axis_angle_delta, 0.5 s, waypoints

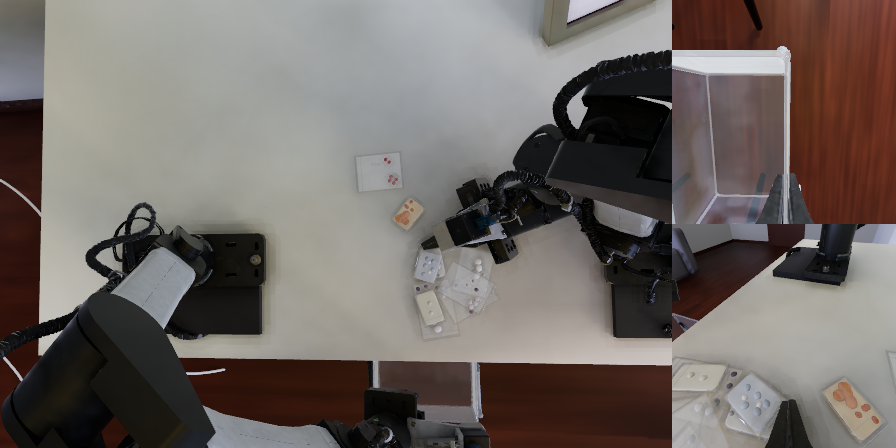R 17 -7 13, -33 88 -34, 93 36 1, 0. L -210 21 -30, -1 -31 -95, -100 1 1, 3. Camera 5 5 709, 6 16 -99, -1 -99 -16

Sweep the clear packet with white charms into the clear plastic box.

right position: -2.2 1.4 -1.7; rotation: -0.99 0.07 0.12 3.2
left position: 0.4 0.2 -0.1; rotation: 0.34 -0.93 0.12 1.5; gripper: 0.0
